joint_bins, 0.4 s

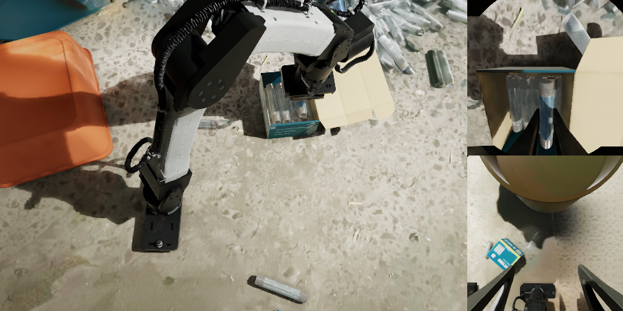R joints -12 78 97 -84 -6 -12, 277 -273 307, 44 0 -90, 1 -100 0, 94. L joints 36 109 76 -51 -12 -62, 278 470 57, -5 22 -97, 99 14 -2, 20. Camera 145 1 750, -1 42 -91, 100 3 0

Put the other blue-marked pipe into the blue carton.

128 128 128 128 128 128 255 128 128 128 128 128 128 94
